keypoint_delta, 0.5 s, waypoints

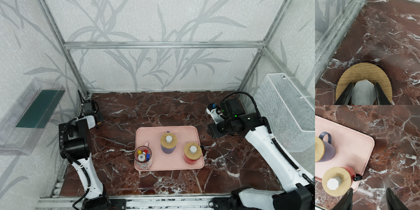R 269 680 409, -17 89 41, 92 -1 39, 47. L -406 855 606, -30 75 60, 90 1 44, 34. Camera 889, 0 77 64, 100 0 0

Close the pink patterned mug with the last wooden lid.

R500500501495499498504500501 L580379472526503492582503535
